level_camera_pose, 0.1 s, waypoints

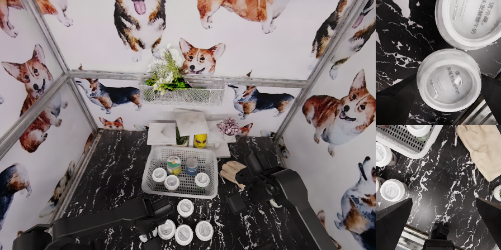R 228 652 259, -10 97 23, 92 0 40, 82. L -139 817 186, 0 100 1, 45 1 -89, 69. Camera 893, 2 72 69, 100 -3 0
R557663315490597523592500540082 L465704297500600501545501411069

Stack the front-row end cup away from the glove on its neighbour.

R557663315490597522591500540082 L464699296501600500545500411064
